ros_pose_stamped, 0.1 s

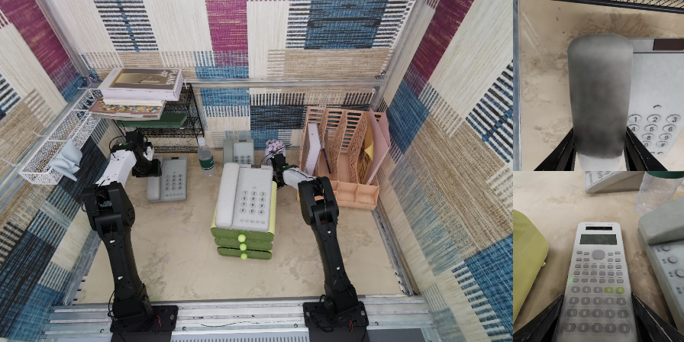R 479 -32 17, 0 84 -54, 100 -3 -3, 78. L 534 387 86, 35 2 -94, 8 -100 1, 52. Camera -133 -53 896, 64 -1 -77, -2 -100 -1
right_pose: {position: {x: 0.4788, y: -0.0317, z: 0.0170}, orientation: {x: -0.635, y: -0.606, z: -0.333, w: 0.344}}
right_gripper: {position: 0.0779}
left_pose: {position: {x: 0.5336, y: 0.3870, z: 0.0862}, orientation: {x: -0.983, y: -0.039, z: -0.178, w: 0.004}}
left_gripper: {position: 0.0518}

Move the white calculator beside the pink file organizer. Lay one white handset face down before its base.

right_pose: {position: {x: 0.4776, y: -0.0464, z: 0.0704}, orientation: {x: -0.643, y: -0.603, z: -0.339, w: 0.329}}
right_gripper: {position: 0.0365}
left_pose: {position: {x: 0.5315, y: 0.3860, z: 0.1104}, orientation: {x: -0.982, y: -0.035, z: -0.184, w: 0.005}}
left_gripper: {position: 0.0104}
